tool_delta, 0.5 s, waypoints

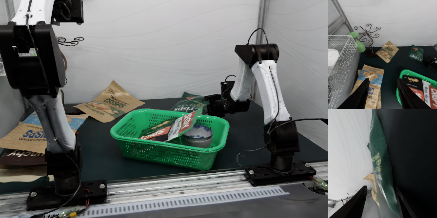R 191 471 1251, -46 36 81, 19 93 -31, 58. L -289 66 914, -10 52 85, 99 0 13, 56. Camera 507, 0 36 93, 100 0 0

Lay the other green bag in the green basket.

R496494538495500501501 L500500500501500499501
